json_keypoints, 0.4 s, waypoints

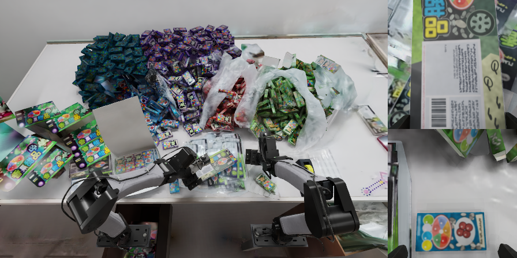R 336 -278 40, 57 -5 -82, -8 -100 0, 92. L 242 17 60, 28 -45 -85, -88 -46 -5, 86. Camera -96 4 917, 56 2 -83, 0 -100 -3
{"right": {"points": [267.3, -272.4, 138.8, 340.3, -222.3, 40.5, 331.4, -333.4, 40.5]}, "left": {"points": [208.0, 71.0, 161.8, 195.2, -7.4, 57.4, 288.9, 41.6, 62.8]}}

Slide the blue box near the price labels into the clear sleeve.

{"right": {"points": [267.1, -272.4, 113.6, 338.8, -219.8, 15.5, 332.7, -331.6, 14.9]}, "left": {"points": [207.9, 71.0, 161.7, 199.9, -5.0, 57.6, 284.2, 39.3, 62.4]}}
